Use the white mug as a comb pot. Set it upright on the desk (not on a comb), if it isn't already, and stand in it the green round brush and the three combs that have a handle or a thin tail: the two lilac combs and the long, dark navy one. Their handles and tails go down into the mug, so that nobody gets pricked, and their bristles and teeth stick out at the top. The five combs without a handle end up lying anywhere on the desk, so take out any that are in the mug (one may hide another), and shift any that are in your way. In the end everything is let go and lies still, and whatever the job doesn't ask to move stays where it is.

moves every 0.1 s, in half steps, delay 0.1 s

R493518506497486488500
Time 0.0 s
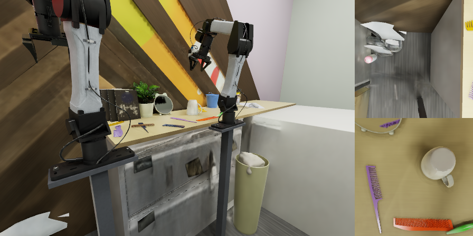C513 R533484503472589535578500563092 L394484394473590535579500562092

R486536511495470477500
R479550517496454464500
R476548522501442457500
R476546523502436454500
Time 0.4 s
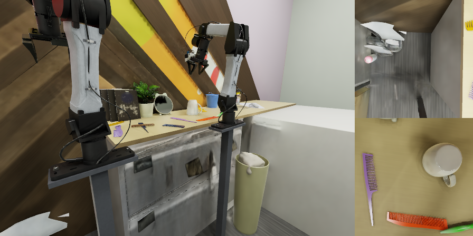C513 R530490505478594527567495574092 L394484394473590535579500562092

R477544527504434452500
R478542531506434454500
R478540531506432454500
R479538533507432456500
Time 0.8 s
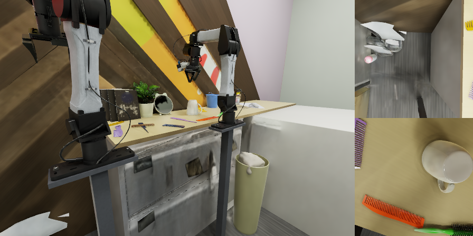C513 R527501508494598518537485592092 L394484394473590535579500562092

R475538538507432456500
R474538540507432456500
R470538543509430455500
R468540544507432456500
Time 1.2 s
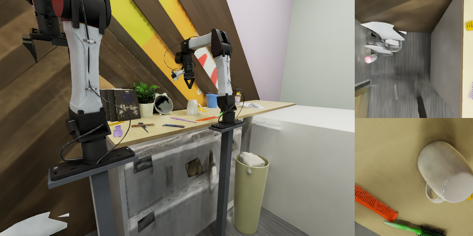C513 R523511512512598517499483599092 L394484394473590535579500562092

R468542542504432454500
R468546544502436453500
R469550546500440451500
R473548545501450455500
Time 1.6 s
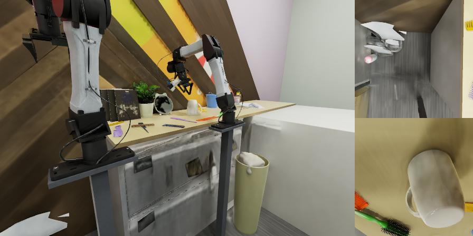C513 R519521516529594520463491593092 L394484394473590535579500562092

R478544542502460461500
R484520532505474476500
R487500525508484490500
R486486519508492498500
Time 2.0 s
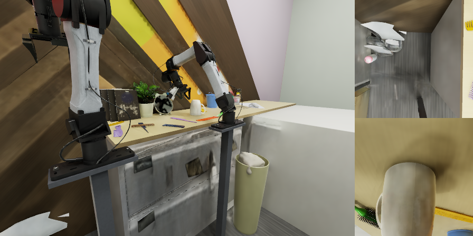C513 R517530520543587523446504584092 L394484394473590535579500562092

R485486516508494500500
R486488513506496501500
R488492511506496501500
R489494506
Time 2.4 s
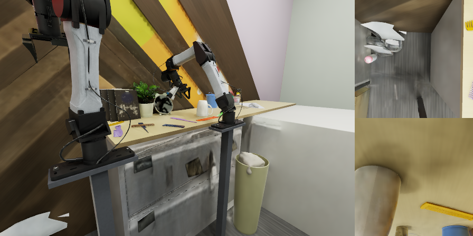C513 R516528522543587526445502583092 L394484394473590535579500562092

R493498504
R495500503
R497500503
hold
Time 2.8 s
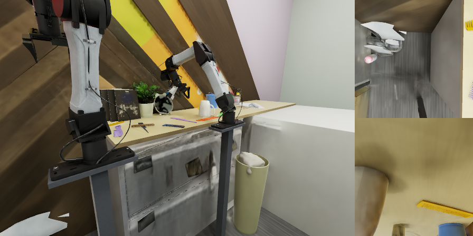C513 R515528522542586528444501583092 L394484394473590535579500562092

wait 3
R527500472505500493500
R555500443509502486500
R584502414515500474500
R593494410525500474500
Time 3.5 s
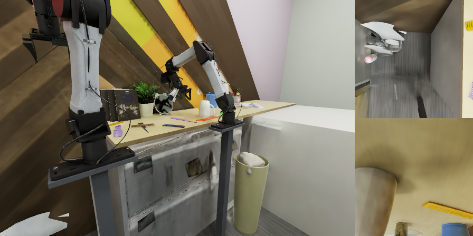C513 R520531517547583529442505581092 L394484394473590535579500562092

R587494436528498478500
R580500464526498480500
R557496488522502487500
R536490494515502493500
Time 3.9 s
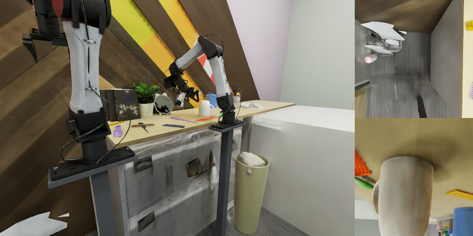C513 R531532507556574538440505580092 L394484394473590535579500562092

R520488496510504500500
R515488495506504501500
R517490492506502501500
R515490493504502501500
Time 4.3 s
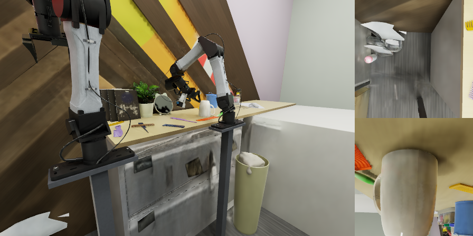C513 R533532507558571541440503580092 L394484394473590535579500562092

R511492494
R505496497
R505500497
R503500497
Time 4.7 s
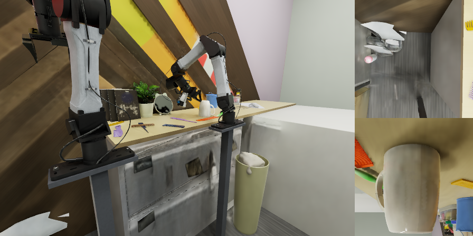C513 R534531507557570542440501580092 L394484394473590535579500562092

hold
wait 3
R530516518
R561532536500502500500
R584538547495502495500
